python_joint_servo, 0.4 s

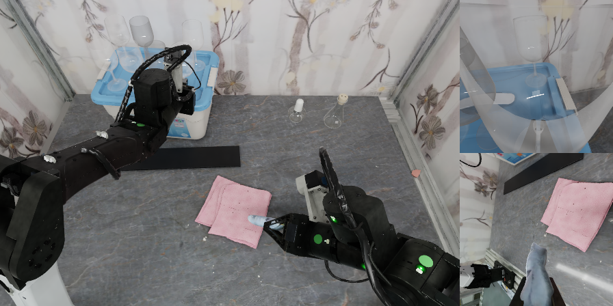R joints 43 52 39 -26 -12 52, 193 -78 185, 42 67 -61, 12 -71 -70, 21. L joints -22 110 78 18 -10 2, 554 128 232, 95 -17 -25, -19 -98 -8, 6. Camera -6 -2 712, 58 2 -81, 2 -100 -1
right.servo_j([0.747, 0.900, 0.676, -0.445, -0.211, 0.916])
right.gripper.move(0.021)
left.servo_j([-0.378, 1.920, 1.358, 0.309, -0.177, 0.029])
left.gripper.move(0.006)

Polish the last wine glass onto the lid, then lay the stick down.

right.servo_j([0.750, 0.868, 0.680, -0.350, -0.189, 0.941])
right.gripper.move(0.000)
left.servo_j([-0.355, 2.063, 1.454, 0.414, -0.147, -0.032])
left.gripper.move(0.000)
